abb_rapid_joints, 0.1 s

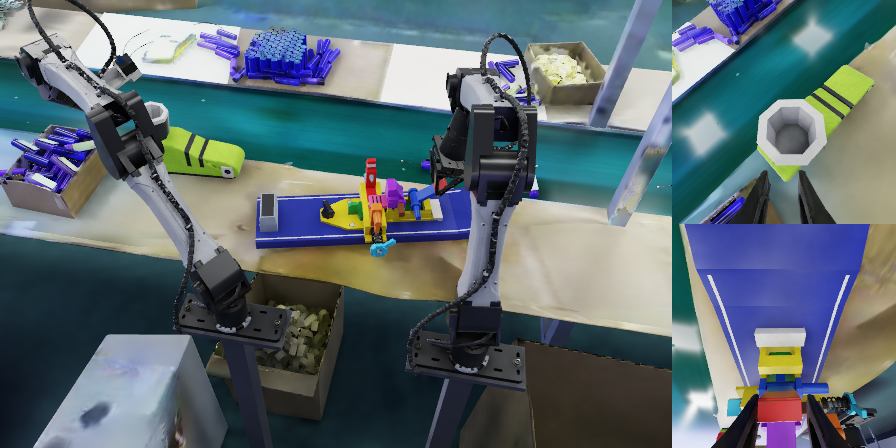R joints 9 109 90 -75 -13 84, 332 -131 105, -9 21 -97, -97 -26 4, 38. L joints 56 139 144 -92 45 100, 359 542 179, 61 -36 -71, -65 -74 -18, 25. Camera -579 -89 970, 66 12 -74, 19 -98 0
T_ROB_R: MoveAbsJ [8.9,109.0,89.9,-74.5,-12.8,83.7], vmax, fine, tool0;
T_ROB_R: g_MoveTo 38.3;
T_ROB_L: MoveAbsJ [56.2,139.0,144.3,-92.3,44.9,100.5], vmax, fine, tool0;
T_ROB_L: g_MoveTo 24.7;

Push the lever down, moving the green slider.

T_ROB_R: MoveAbsJ [9.3,106.7,90.9,-75.2,-11.6,84.7], vmax, fine, tool0;
T_ROB_R: g_MoveTo 38.5;
T_ROB_L: MoveAbsJ [56.2,139.0,144.3,-92.3,44.8,100.5], vmax, fine, tool0;
T_ROB_L: g_MoveTo 25.3;
